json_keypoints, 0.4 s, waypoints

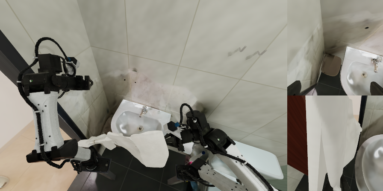R 75 -80 287, -15 90 -41, 98 9 -17, 9. L 301 345 411, 72 -7 -69, -1 -100 9, 94. Camera -122 4 850, 64 3 -77, 8 -100 2
{"right": {"points": [93.1, -188.0, 335.9, 61.1, -81.1, 289.5, 89.1, -78.7, 284.5]}, "left": {"points": [214.8, 353.2, 493.8, 300.7, 288.1, 416.1, 301.8, 401.6, 405.9]}}

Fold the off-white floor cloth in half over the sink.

{"right": {"points": [104.0, -189.4, 282.0, 74.2, -82.4, 235.6, 93.8, -80.5, 231.8]}, "left": {"points": [214.8, 352.9, 493.8, 300.7, 287.8, 416.1, 301.8, 401.4, 405.9]}}
